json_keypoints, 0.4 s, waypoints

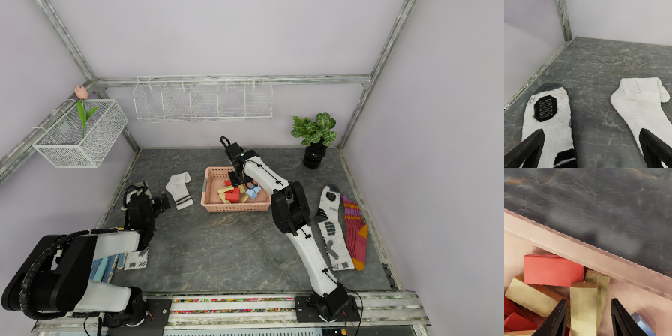R 486 -12 39, 29 14 -95, 38 -92 -2, 44. L 381 351 88, 86 33 -39, 33 -94 -6, 94. Camera -50 -63 790, 64 -1 -77, -2 -100 0
{"right": {"points": [451.7, -28.5, 152.1, 474.2, 17.9, 39.2, 498.6, -41.4, 37.8]}, "left": {"points": [278.3, 311.2, 135.4, 400.3, 297.2, 84.7, 362.3, 404.5, 92.1]}}

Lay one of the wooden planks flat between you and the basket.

{"right": {"points": [451.7, -28.4, 148.1, 474.5, 16.8, 34.8, 498.4, -41.5, 33.9]}, "left": {"points": [278.3, 311.2, 135.5, 400.3, 297.3, 84.8, 362.3, 404.5, 92.2]}}
